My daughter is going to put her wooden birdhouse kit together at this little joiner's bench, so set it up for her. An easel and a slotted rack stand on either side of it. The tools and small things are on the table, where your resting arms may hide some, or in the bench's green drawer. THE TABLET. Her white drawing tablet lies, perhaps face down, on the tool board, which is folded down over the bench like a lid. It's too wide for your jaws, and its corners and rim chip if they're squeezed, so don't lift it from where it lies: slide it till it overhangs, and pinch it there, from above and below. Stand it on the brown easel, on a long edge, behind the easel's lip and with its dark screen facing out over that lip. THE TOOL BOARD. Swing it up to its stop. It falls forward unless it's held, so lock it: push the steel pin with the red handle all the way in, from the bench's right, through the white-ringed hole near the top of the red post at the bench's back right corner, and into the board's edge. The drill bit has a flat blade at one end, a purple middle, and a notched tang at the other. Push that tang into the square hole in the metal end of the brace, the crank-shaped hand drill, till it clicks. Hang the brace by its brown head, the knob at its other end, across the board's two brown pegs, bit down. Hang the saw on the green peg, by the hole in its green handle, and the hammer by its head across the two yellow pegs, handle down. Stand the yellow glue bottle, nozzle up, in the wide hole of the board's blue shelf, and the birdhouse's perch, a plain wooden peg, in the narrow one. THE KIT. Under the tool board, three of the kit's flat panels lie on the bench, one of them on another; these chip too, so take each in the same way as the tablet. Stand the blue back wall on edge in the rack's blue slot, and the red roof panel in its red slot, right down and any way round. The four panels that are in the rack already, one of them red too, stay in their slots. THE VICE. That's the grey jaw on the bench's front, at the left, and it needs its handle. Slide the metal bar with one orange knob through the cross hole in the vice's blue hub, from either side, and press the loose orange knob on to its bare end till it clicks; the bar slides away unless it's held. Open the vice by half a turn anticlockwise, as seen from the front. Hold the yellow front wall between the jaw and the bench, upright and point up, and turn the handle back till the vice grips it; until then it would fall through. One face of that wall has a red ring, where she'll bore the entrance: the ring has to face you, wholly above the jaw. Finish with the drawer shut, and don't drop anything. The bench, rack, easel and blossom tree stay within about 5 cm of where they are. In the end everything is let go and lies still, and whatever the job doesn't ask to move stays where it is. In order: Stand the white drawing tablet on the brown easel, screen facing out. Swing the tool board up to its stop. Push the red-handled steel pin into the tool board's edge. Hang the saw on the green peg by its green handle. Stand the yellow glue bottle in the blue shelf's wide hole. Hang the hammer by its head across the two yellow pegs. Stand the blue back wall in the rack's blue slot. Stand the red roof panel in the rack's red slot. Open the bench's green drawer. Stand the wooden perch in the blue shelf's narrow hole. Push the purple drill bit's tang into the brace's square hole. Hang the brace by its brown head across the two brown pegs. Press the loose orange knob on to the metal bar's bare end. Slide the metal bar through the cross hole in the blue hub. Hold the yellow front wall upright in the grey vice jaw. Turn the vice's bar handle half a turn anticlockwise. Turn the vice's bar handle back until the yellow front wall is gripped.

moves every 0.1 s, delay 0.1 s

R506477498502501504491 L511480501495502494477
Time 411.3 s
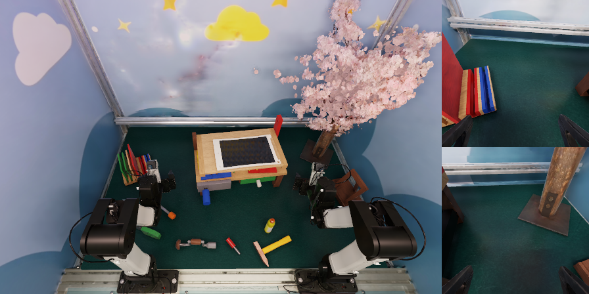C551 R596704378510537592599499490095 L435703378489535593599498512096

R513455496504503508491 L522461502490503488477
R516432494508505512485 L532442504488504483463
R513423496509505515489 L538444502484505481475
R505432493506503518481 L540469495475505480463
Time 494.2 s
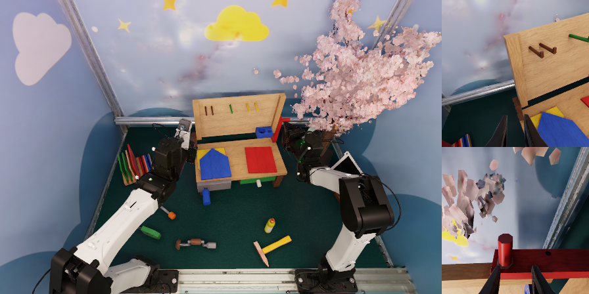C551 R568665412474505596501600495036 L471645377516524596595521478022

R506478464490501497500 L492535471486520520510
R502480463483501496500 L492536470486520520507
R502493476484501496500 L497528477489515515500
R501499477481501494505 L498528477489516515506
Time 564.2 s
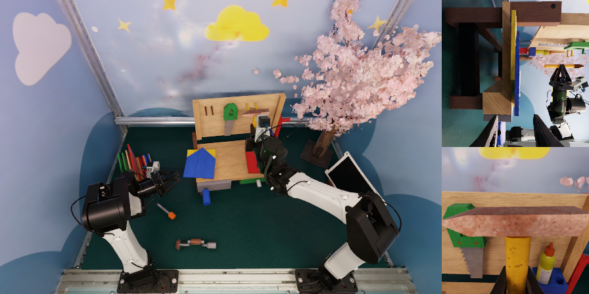C551 R532646395486501599599499514020 L459692367587503548503400501040

R498491507502501504490
R499487507503501505490
R499487508503501505490
R500490509503501505490
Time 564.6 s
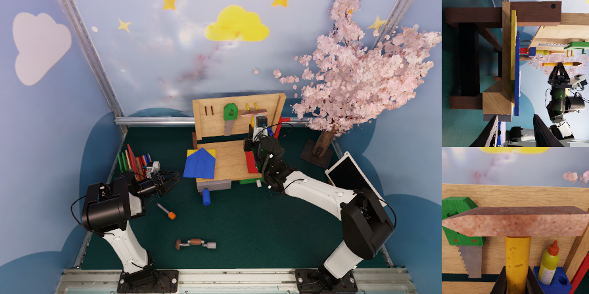C551 R531647397486501599599499514020 L459692367587503548503400501040

R499491508502500505490
R499491509503500505490
R498488509503500505490
R497487507503499505490
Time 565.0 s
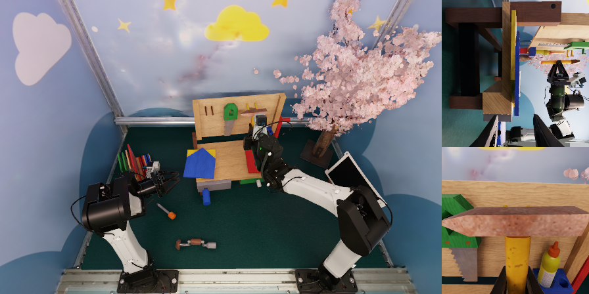C551 R531648399488502599599499512020 L459692367587503548503400501040

R497486504503499505490
R498487502503499505490
R498488502503499504490
R498488501503499504490
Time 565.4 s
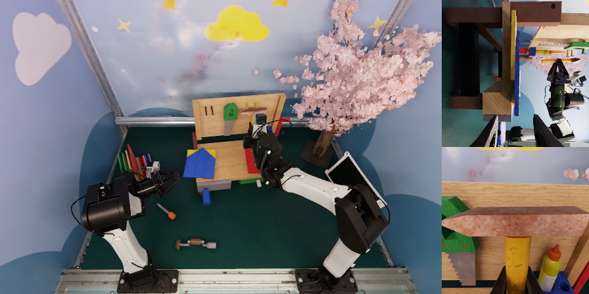C551 R531648400488502599599499512020 L459692367587503548503400501040

R498488501503499504490
R498489501503499504490
R499492501502499503490
R499495500
R500497501
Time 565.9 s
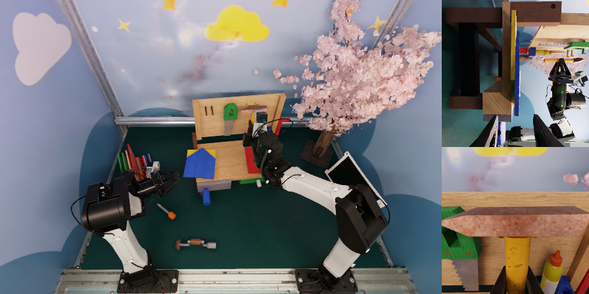C551 R531645401487500599599502513020 L459692367587503548503400501040

hold
R499499504
R499500507
R499501507
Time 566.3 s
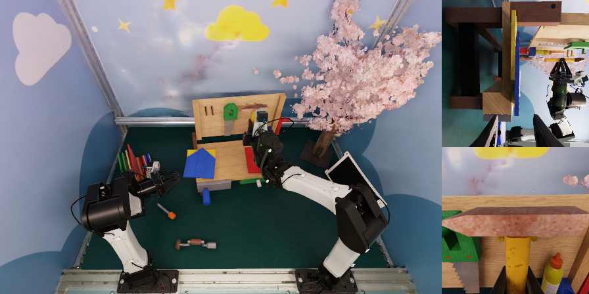C551 R530644402487499599599503513020 L459692367587503548503400501040

R499501507
R499501507
R499500507
R499501507
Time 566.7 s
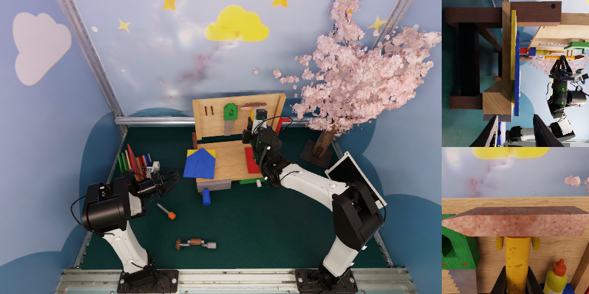C551 R530644404487498599599503513020 L459692367587503548503400501040

R499502508
R498503507
R498504508
R499504508
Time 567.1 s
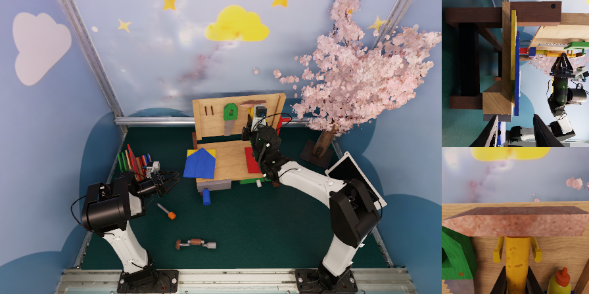C551 R530644407487498599599503513020 L459692367587503548503400501040

R499504507
R499505507
R499507507
R498508506
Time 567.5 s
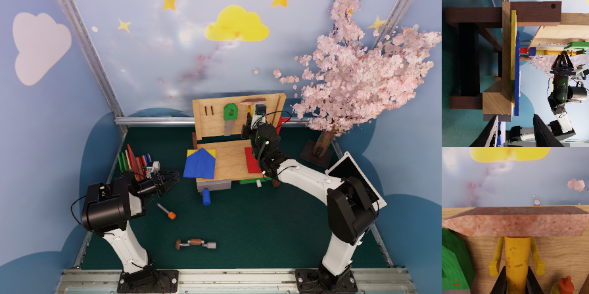C551 R530643409487497599599504513020 L459692367587503548503400501040

R499511504
R499513502
R500513501
R500514500
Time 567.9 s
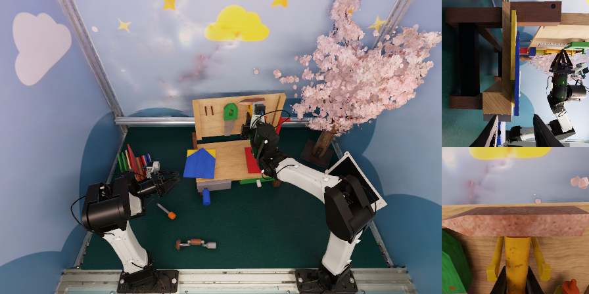C551 R529645410487498599599503513020 L459692367587503548503400501040

R500515500
R501516499
R501519499
R501523499
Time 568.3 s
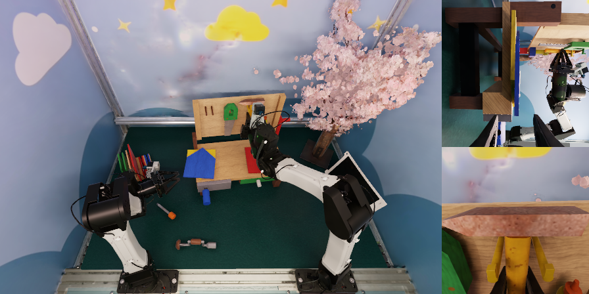C551 R529645410487496599599504513020 L459692367587503548503400501040

R501524499497500498490
R501523499497500498490
R501520498497500498490
R501517498497500498490
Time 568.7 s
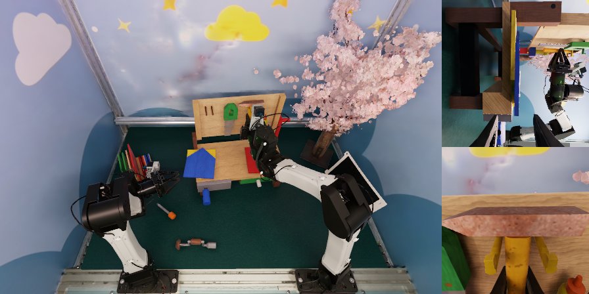C551 R529647411487496599599504513020 L459692367587503548503400501040

R502515498497500498490
R501516498497500498490
R501516498497500498490
R501514498497501498490
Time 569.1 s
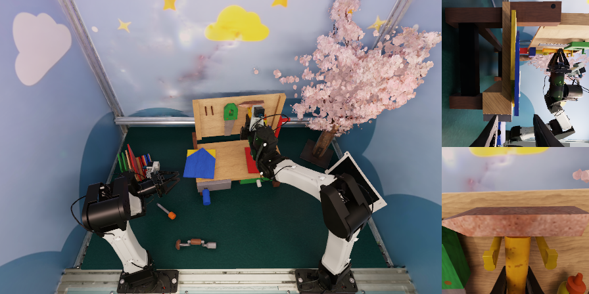C551 R529648410487497599599504513020 L459692367587503548503400501040

R501509499
R501509499
R500509499498500498490
R500509499498500498490
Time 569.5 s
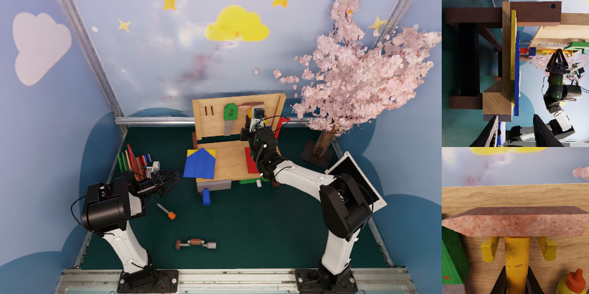C551 R529648410487496599599505513020 L459692367587503548503400501040

R500500500500500500490
hold
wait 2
R500500500500500500514 L510499505500500500506
L521498510500501500506
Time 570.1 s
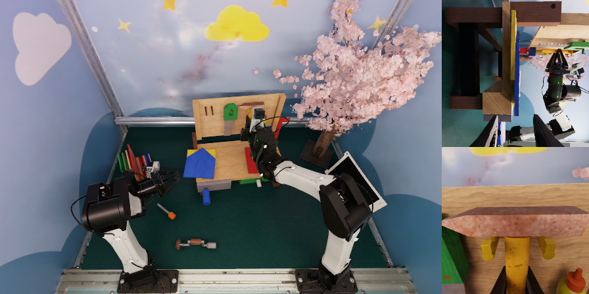C551 R529648410487496599599505513021 L459692367587503549503400501042

R500500500500500500515 L526499514
L525500516
R500501498 L515501517
R501501495 L509501515500496499500
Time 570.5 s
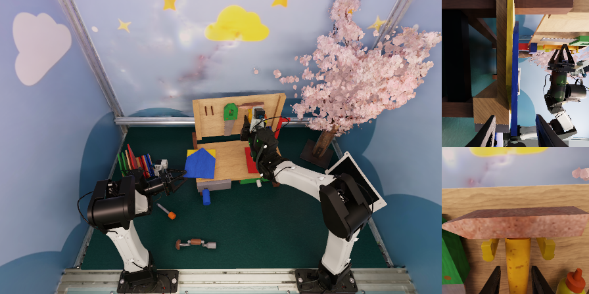C551 R529648410487495599599505514035 L468691369589503545503400501045

R500502485 L504501512500497499500
R500502475 L501501509
R506499467499500500500 L500499507
R508491462500499501500 L500499506
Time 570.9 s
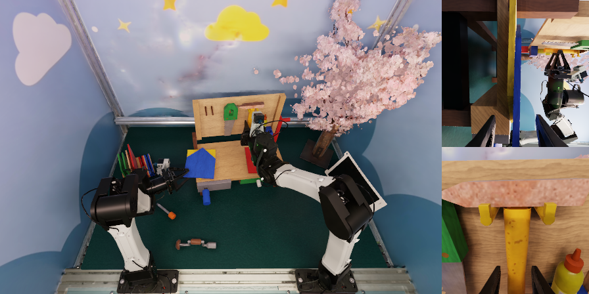C551 R529655405486500599599502514035 L468692371588503547502400502045

R519495468497499501485 L500500506
R528506476493499500485 L500500506
R522511485492499499491 L501500505
R523523491488498497485 L501501502500499500490
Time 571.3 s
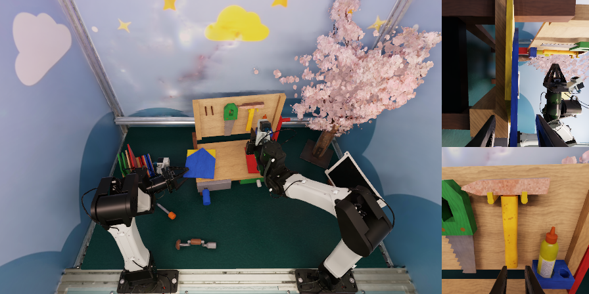C551 R536654397486503599599504514021 L468691372588502548502400501045

R523530493485496496485 L501501501500500500490
R524533492483495495494 L500501500500500500494
R526534491482494495496 L500501500500500500473
R525534490481493495500 L500500500500500500473
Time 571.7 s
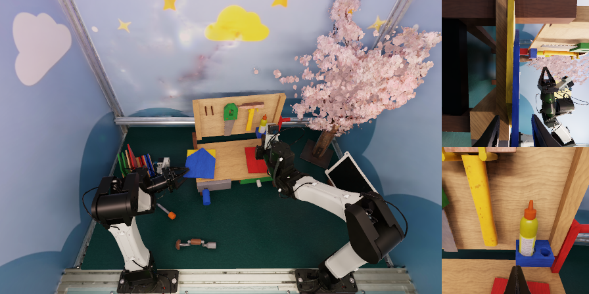C551 R545663396485517597599502515000 L469692372588502548502400501023

R523534489482492495500 L500499500500500500487
R523537488481492495500 L500500500500500500492
R523539487480492495500 L500500500500500500493
R521536487481492495500 L500500500500500500495
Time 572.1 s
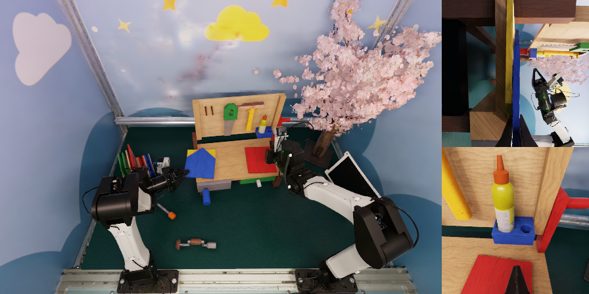C551 R554673395482534592598501519000 L469691372588502548502400501006

R521536487482492495500 L500500500500500500495
R520533486483491495500 L500499500500500500496
R518531486484492495500
R513525487486492495500 L500498500
